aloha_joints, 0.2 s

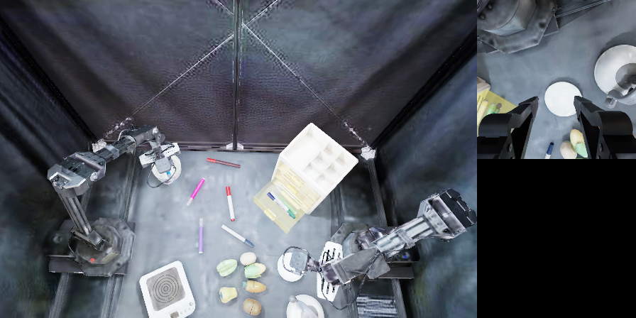R joints 26 -23 32 -3 89 43, -82 -284 193, 11 -10 -99, -95 26 -13, 41. L joints 65 18 16 -14 67 135, 308 279 49, -26 -12 -96, 44 -90 -1, 14. Camera -171 4 1134, 44 -2 -90, 2 -100 3
[1.142, 0.310, 0.282, -0.242, 1.171, 2.352, 0.22, 0.460, -0.402, 0.554, -0.056, 1.550, 0.753, 0.67]

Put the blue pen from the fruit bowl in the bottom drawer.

[1.141, 0.250, 0.202, -0.234, 1.274, 2.269, 0.00, 0.460, -0.402, 0.554, -0.056, 1.550, 0.753, 0.68]
